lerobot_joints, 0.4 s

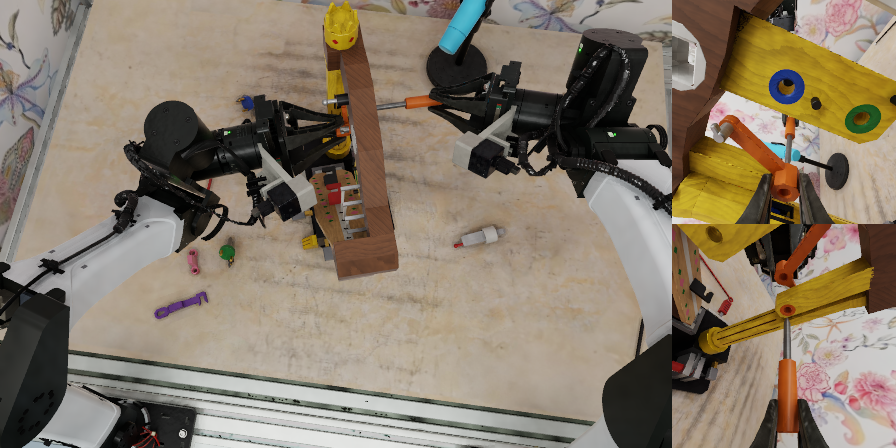R joints 7 117 94 -13 -70 -100, 474 -87 234, 17 96 -21, 44 12 89, 14. L joints -16 106 58 53 55 64, 413 39 243, 32 -95 4, -34 -16 -93, 19. Camera 159 1 764, 25 4 -97, 13 -99 -1
{"right_j1.pos": 6.8, "right_j2.pos": 117.4, "right_j3.pos": 94.4, "right_j4.pos": -13.3, "right_j5.pos": -69.6, "right_j6.pos": -99.9, "right_grip.pos": 15, "left_j1.pos": -16.0, "left_j2.pos": 106.1, "left_j3.pos": 57.7, "left_j4.pos": 52.9, "left_j5.pos": 54.8, "left_j6.pos": 64.3, "left_grip.pos": 21}

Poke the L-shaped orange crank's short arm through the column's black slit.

{"right_j1.pos": 6.8, "right_j2.pos": 117.5, "right_j3.pos": 94.4, "right_j4.pos": -13.3, "right_j5.pos": -69.6, "right_j6.pos": -99.9, "right_grip.pos": 0, "left_j1.pos": -15.3, "left_j2.pos": 107.0, "left_j3.pos": 57.7, "left_j4.pos": 52.8, "left_j5.pos": 54.2, "left_j6.pos": 63.5, "left_grip.pos": 0}
